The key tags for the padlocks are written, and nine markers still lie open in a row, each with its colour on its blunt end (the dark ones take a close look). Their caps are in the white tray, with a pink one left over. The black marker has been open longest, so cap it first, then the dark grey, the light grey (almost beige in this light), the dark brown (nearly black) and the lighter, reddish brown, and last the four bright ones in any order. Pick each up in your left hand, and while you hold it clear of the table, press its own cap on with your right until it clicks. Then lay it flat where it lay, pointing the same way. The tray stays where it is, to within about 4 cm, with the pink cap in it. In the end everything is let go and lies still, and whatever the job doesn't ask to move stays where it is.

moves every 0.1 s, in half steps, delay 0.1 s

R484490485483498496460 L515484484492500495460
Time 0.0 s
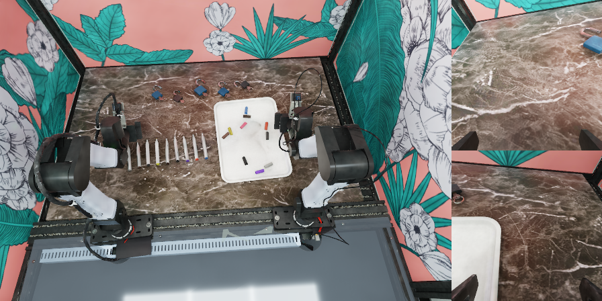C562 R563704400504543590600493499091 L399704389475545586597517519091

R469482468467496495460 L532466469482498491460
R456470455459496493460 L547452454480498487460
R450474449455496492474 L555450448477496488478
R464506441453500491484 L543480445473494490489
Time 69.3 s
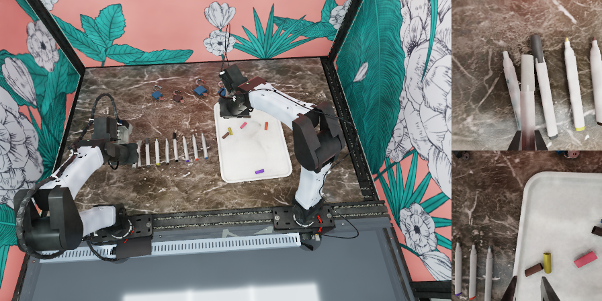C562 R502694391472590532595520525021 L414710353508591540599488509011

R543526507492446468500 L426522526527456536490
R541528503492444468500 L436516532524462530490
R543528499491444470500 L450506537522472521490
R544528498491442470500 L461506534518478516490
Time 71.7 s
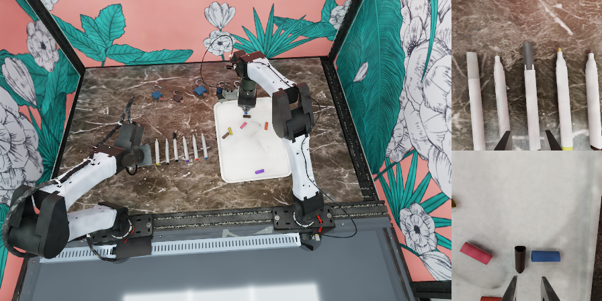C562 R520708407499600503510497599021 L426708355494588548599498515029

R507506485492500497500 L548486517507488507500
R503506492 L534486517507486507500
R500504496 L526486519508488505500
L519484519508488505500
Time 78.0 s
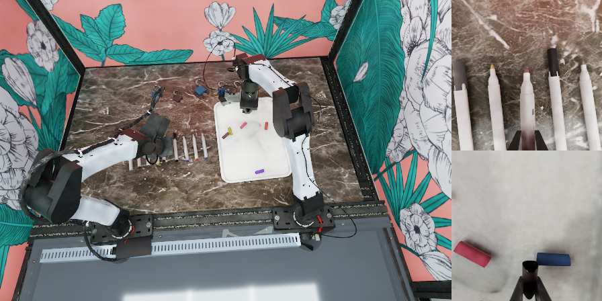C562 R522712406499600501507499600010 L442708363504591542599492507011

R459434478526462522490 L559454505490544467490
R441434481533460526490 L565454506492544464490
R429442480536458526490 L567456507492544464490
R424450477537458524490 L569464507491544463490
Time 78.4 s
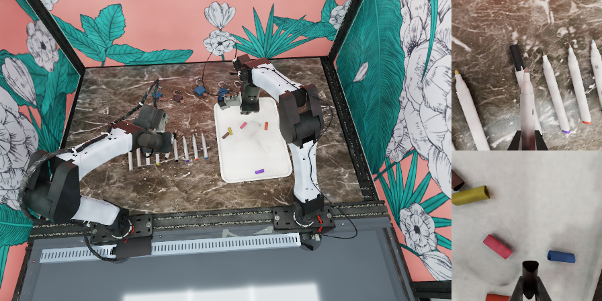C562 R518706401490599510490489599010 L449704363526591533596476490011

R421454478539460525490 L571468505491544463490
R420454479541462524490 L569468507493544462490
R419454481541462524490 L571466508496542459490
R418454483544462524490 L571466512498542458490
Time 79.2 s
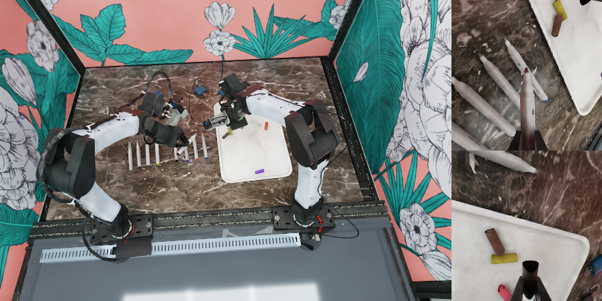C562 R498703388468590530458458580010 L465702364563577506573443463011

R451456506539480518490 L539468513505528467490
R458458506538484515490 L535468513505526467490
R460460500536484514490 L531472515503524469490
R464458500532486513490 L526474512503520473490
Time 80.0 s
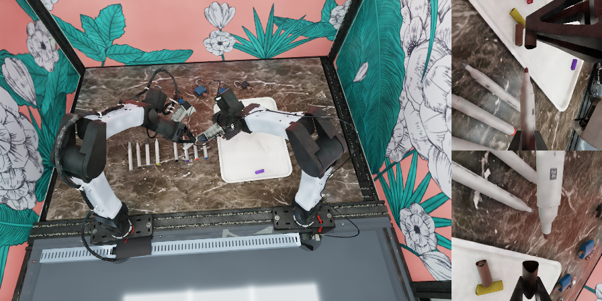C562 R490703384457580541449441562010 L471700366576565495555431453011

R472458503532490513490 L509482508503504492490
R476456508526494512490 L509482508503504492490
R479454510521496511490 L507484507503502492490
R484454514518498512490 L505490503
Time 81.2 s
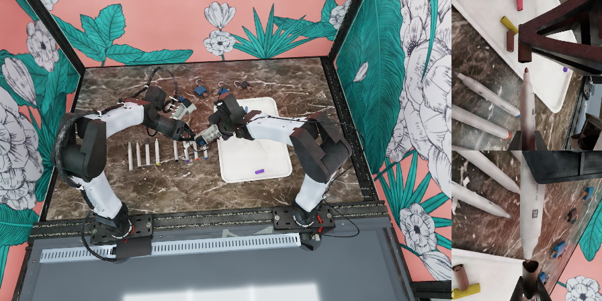C562 R486697385450571549450430551010 L472698366579561494552429452011

hold
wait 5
R498502496
R494500491
R490500486
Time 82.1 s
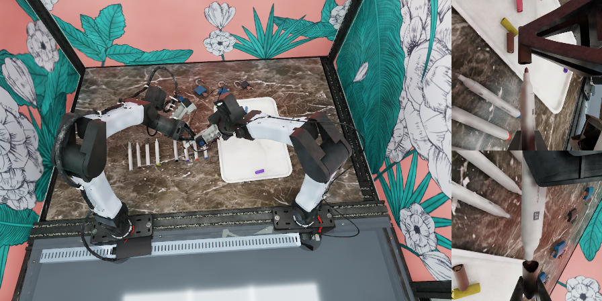C562 R486697384450571549450430551010 L472698367579561494551429451011

R489500483
R489500483
R489500483
R483500479500500500490 L503500502502502501490
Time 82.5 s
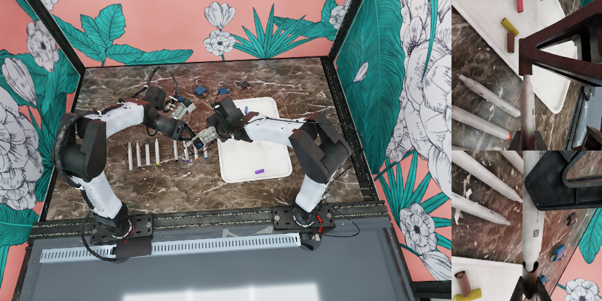C562 R484697382450571549450430551010 L472698367579561494552429452011

R477500473499496502490 L504496505504502500490
R467500462495492504490 L507492512508502498490
R462500456493488507490 L509488520512502496490
R463500457490486508490 L511486524515502495490
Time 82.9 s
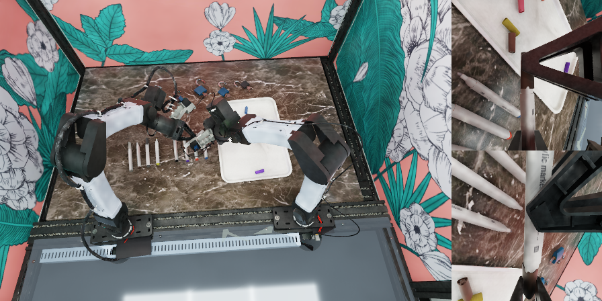C562 R481697380451571550449430550010 L472698367579561495552429452011

R463500454490484508490 L512482529519502493490
R465500458490484508490 L512482529519502493490
R465500458490482508490 L512482529519502493490
R465500458490482508490 L513482528519502493490
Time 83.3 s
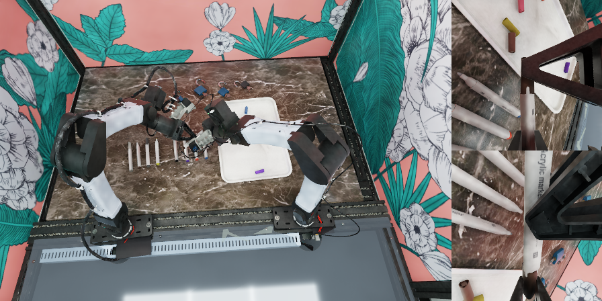C562 R481697379451571550450430551010 L472698367579561495552429452011

R465500458490482508490 L513482528519502493490
R471500467493486507490 L509486523515502495490
R479500474494488506490 L508490517511502498490
R484500477495490504490 L506492513508502498490
R486502481496492502490 L503494509506502499490
R490502486496494502490 L503496507
R493502488 L502498504503502499490
R497502493497496501490 L502500501502502501490
R501502498500498500490 L499502497499500502490
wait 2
R500502496
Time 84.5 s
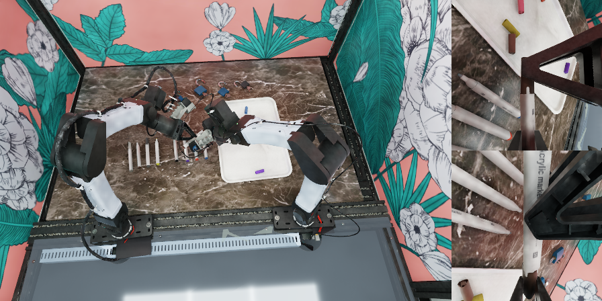C562 R481697380451571551450430551010 L472698367579561495552429451011

R500502496 L499502497
R500502496 L499502497
R500502496 L499502497
R500502496 L499502497
R500502496
R500502496
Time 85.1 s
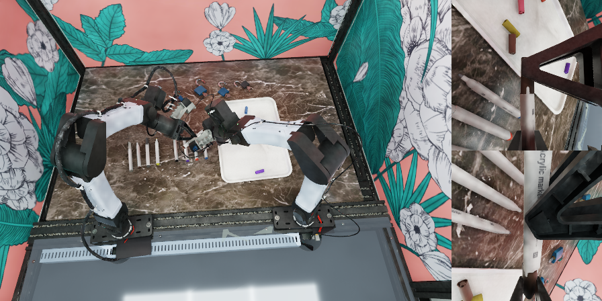C562 R481697380451571551450429550010 L472698367579561495552430451011

R500502496
R500502496
hold
hold
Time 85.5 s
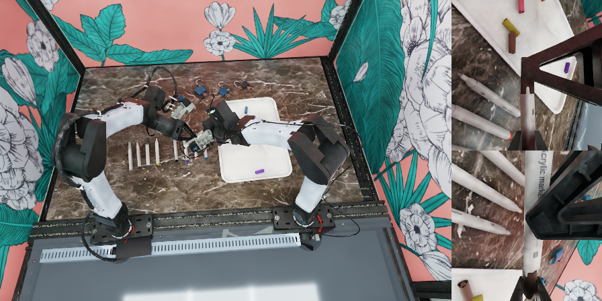C562 R481697380450571550450429550010 L472698367579561495552429452011

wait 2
R501500498498500499516
R501500498498500499516
R500500500498500499513
R500496504 L499504497
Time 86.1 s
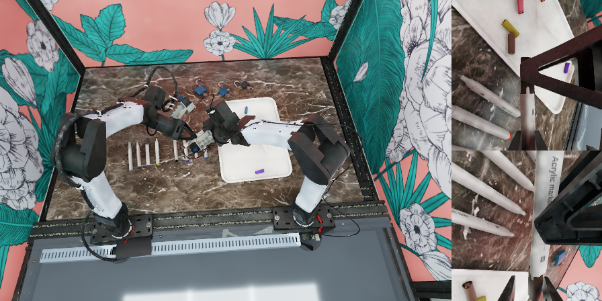C562 R481698378450572548449431551025 L472697367579561495552430451011

R498494506 L498504496
R498494506 L498504496
R502490504 L498504496
R504486500 L498504496
R522472495 L492504490
R536458492 L485504483
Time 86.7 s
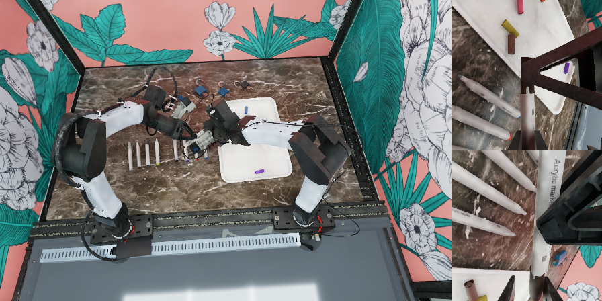C562 R482697378450572548449431551025 L472697367579562495552430451011

R540466500492502490500 L476506478500490512490
R542486506479500477500 L469502475504482524490
R542514516470500466500 L461496482508474532490
R542530516463500462500 L458494494510468535490
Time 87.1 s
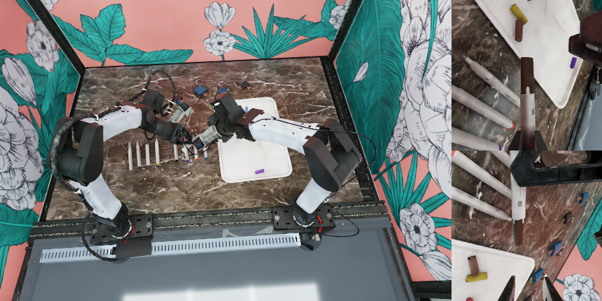C562 R486688380454576546447435554025 L468699363573568499561434455011

R548562507456498457500 L454506497509464537490
R552576500454498453500 L446516498508462539490
R551578495454496456500 L442518501508460539490
R548576493454496456500 L439516506511458538490
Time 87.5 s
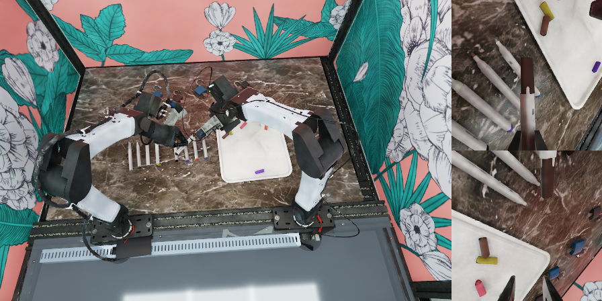C562 R491693384467588534438453563025 L463699362561579511576447462011

R543572489456496457500 L439516510512458536490
R539572487456498457500 L436518511514456538490
R537568483454498456500 L435520515515456536490
R538564482454498453500 L437522516517456537490
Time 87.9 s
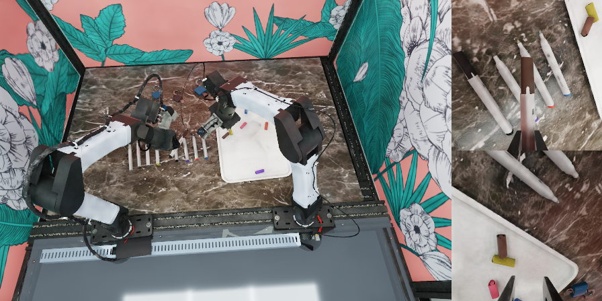C562 R494702386485598515431479569025 L453702361540588525591466478011

R537548479463498464500 L440522519519456536490
R538534475474498474500 L442522520520456535490
R540522471483500479500 L446522520524456532490
R529518481488500485500 L450522522526454534490
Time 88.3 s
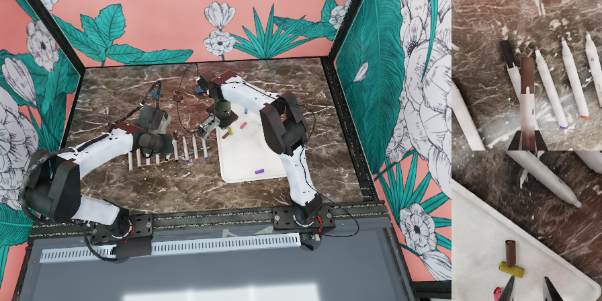C562 R495706385494600504429493570025 L446707361518592535598483493011

R525516487492500487500 L460520522529454533490
R521516490492500487500 L466518523531452532490
R520516491492500490500 L466524526527458525490
R513516494494500491500 L462530525523462515490
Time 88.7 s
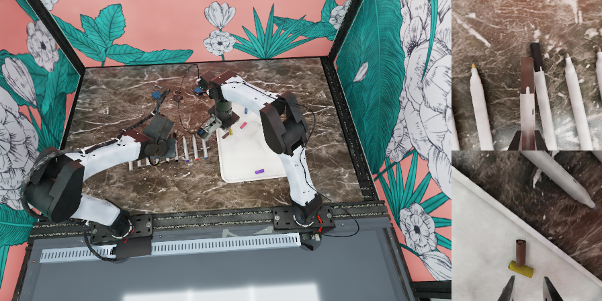C562 R497707384498600501429498570025 L444711362499589546600497508011

R508510498 L466524523520472510490
R503504499 L476520518516480505490
L485514516512486503490
L488512511509490504490
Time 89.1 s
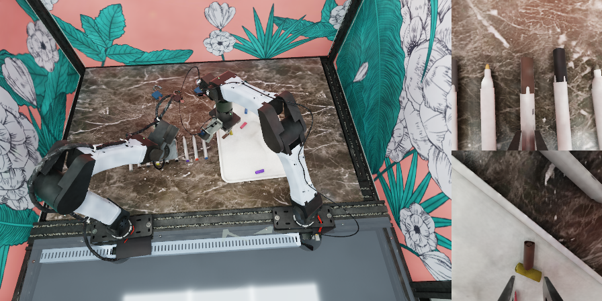C562 R498709383501600499429501571025 L441715364492587549599499517011

L487508508507492504490
L487506506507494504490
L486504503506494506514
L484504502506494506514
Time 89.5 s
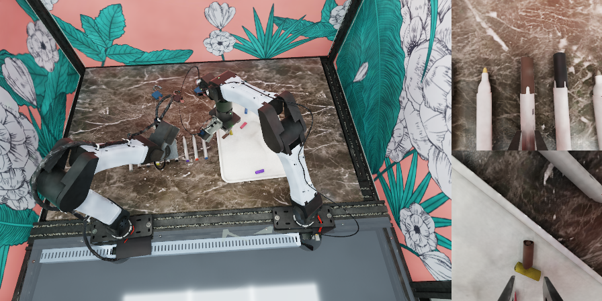C562 R498708384501600499429501570025 L442716365492586551598498518012

L484502502504494505511
L486504500504496505500
L488502500504496505500
L492502502
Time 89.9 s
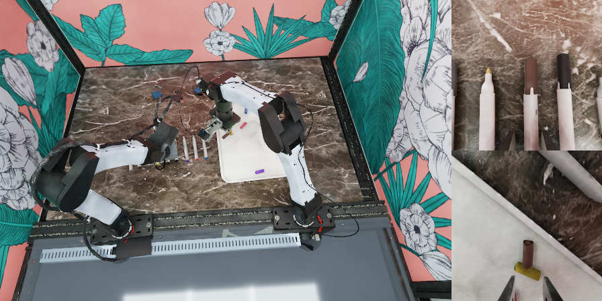C562 R498708384501600500429501570025 L440717365490585552598500519023

L496496502
L499494502
L500480500
L501466498
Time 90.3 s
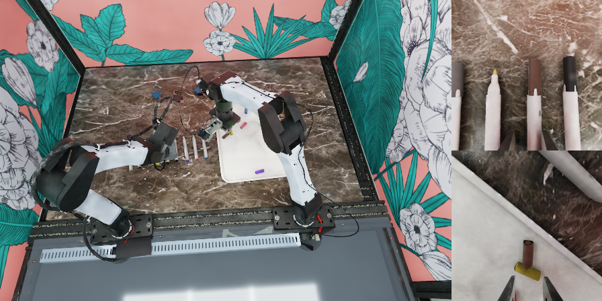C562 R498708384501600500429501570025 L440716365489584553598501521023

L501450498
L503436502
L478440490498498499506
L450454475496498500506
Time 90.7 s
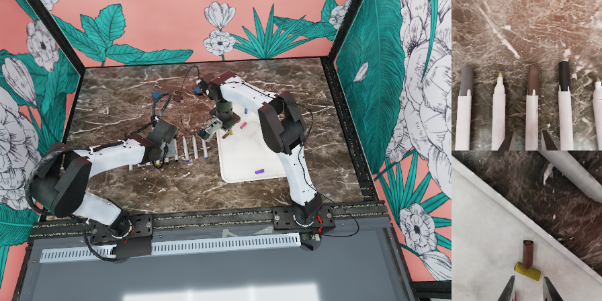C562 R498708384501600500429501570025 L440710365489584554598499521026

L446470470493498500500
L438490460490500501500
L441508452486504500500
L442512450486506500500
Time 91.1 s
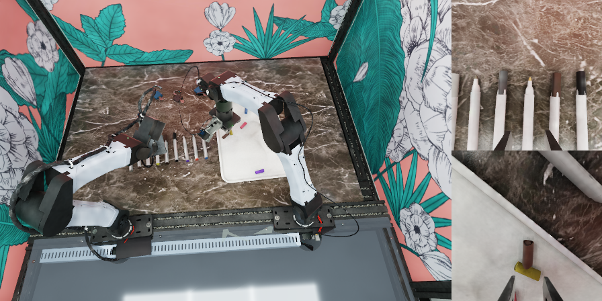C562 R498708384501600500429501570025 L429705362486583554596500526029

L454506461488508500500
L470508469489510498500
L477512473491510496500
L481514474491508496500
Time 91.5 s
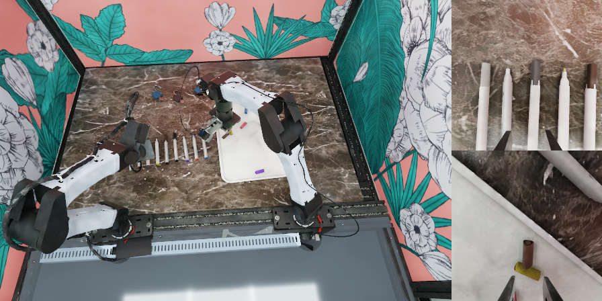C562 R498708384501600500429501570025 L420706358484584551596501528029

L488510478492508497500
L492506483493508496500
L492506483495508497500
L492508483495508497500
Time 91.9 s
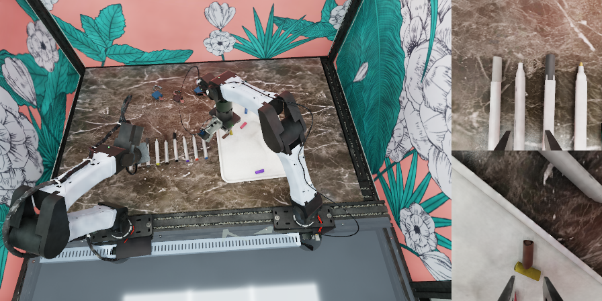C562 R498708384501600500429501570025 L417708356484585550596502528029

L494506484496508495500
L496504488496508495500
L501502491496508495500
L507500493496508495500
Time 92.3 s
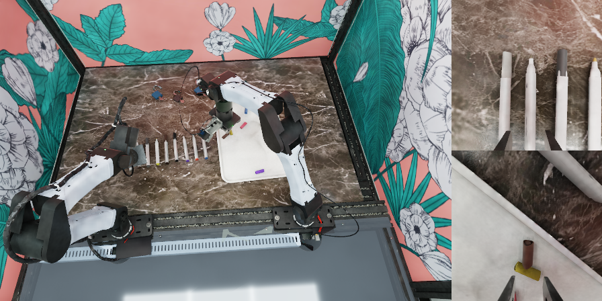C562 R498708384501600500429501570025 L415709355484585549596502528029

L509500494497508493500
L509500494497506493500
L509500494498506496500
L509500494498506496500
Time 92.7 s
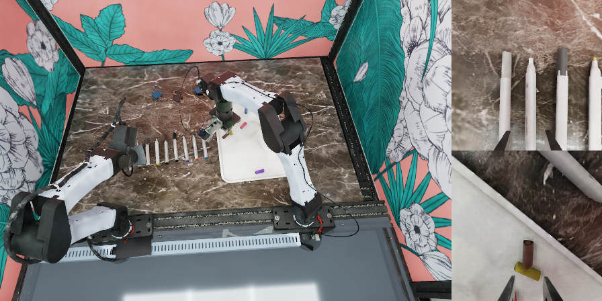C562 R498708384501600500429501570025 L415709355485586549596502527029

L506500494498506496500
L504502493
L503502495
L500504496
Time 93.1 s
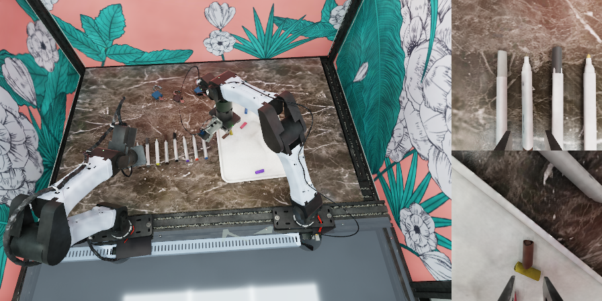C562 R498708384501600500429501570025 L416708354487586549597500525029

hold
hold
hold
hold
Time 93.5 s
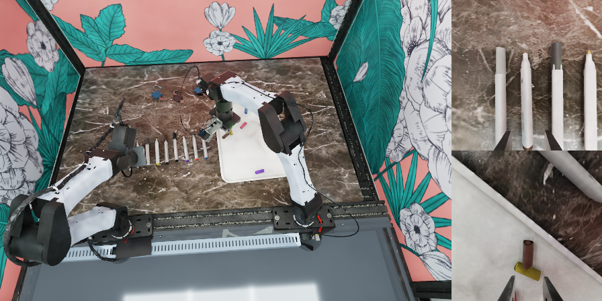C562 R498708384501600500429501570025 L416709354488587549597500524029

R498510499502500501500 L497504512
R497520501 L494510524504500500500
R498528499 L495518530
R502534497 L496518536506502499500
R503536495 L498516537508502498500
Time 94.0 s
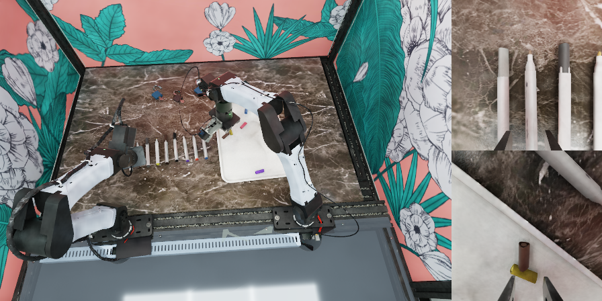C562 R498710384499600501429499570025 L414712355487587547597501525029

R503536495 L499512535508502498500
R504528493 L502506530508502498500
R504526493 L504506527508502498500
R504526493 L504508524508502498500
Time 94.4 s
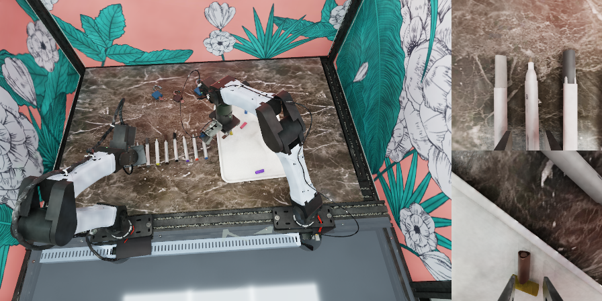C562 R498713384499600501429499570025 L414714358487587547597501525029

R506524494 L501508520506502499500
R506524494 L502508516
R507522493 L503508514
R507520490 L502510511
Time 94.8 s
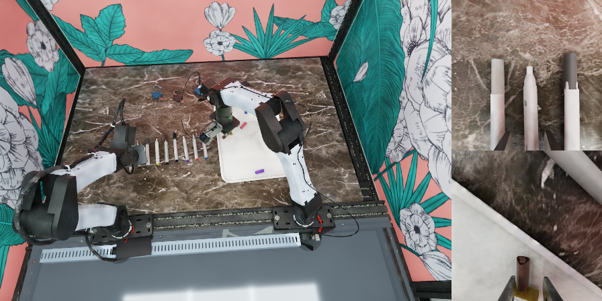C562 R497715384499600501429498570025 L414716359487587548597501524029

R508516491 L502512508503500499500
R507514493 L502506508
R507512493 L503502509
R505512492 L503502507
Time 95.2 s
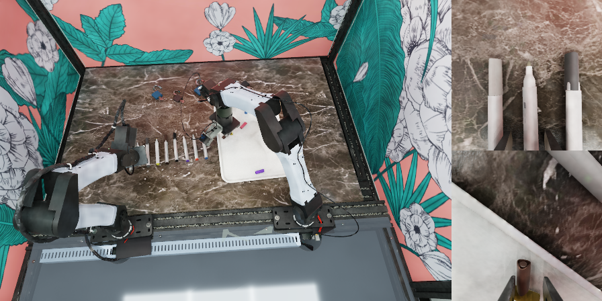C562 R498716384499600502429498570025 L414717359488587548597501524029

R508512491 L503502507
R506510494 L500502507
R504506498 L502502508
R501502498 L501502506
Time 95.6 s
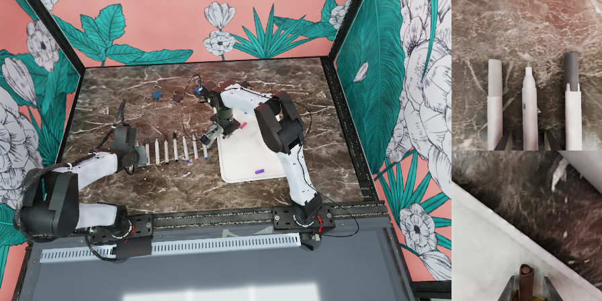C562 R498717383500600500429500570025 L414717359488586549597500524029

hold
hold
hold
hold
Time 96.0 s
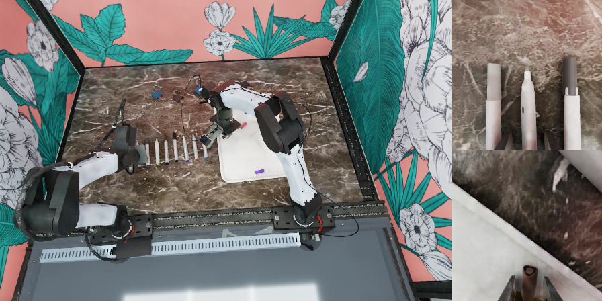C562 R498717383500600500429500570025 L414717360488586549597500524029

hold
hold
R500500500498500499475 L501502498498500499471
R500500500498500499475 L501502498498500499471
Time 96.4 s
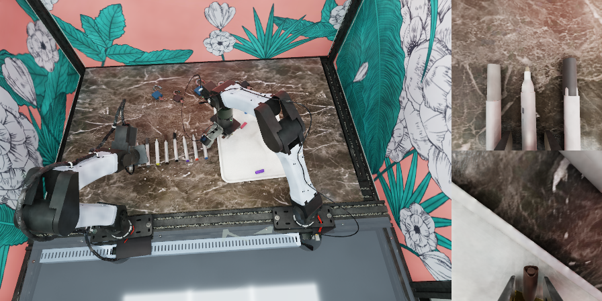C562 R498717383500600500429499571010 L414717360487586550597500524011

R501500498498500499490 L502502497498500499489
R501498498498500499490 L502502497498500499490
R501498498498500499490 L502502497498500499490
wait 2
R500484500 L499486497
